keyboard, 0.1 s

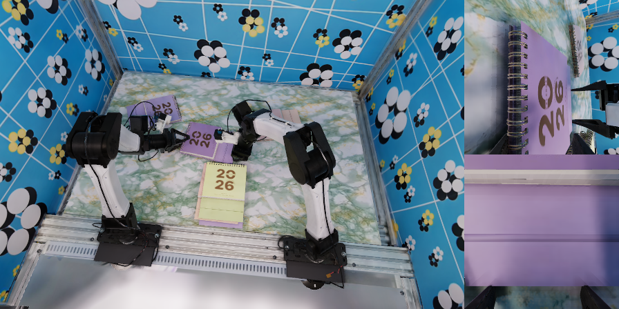R 44 869 510, -26 96 6, 22 -1 98, 70. L -168 850 550, 86 39 33, 45 -89 -11, 52. Camera 883, 2 87 50, 100 -3 0

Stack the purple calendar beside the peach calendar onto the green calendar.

R> a3 r1 w1 j1 L> d5 r4 s1 e1 l2
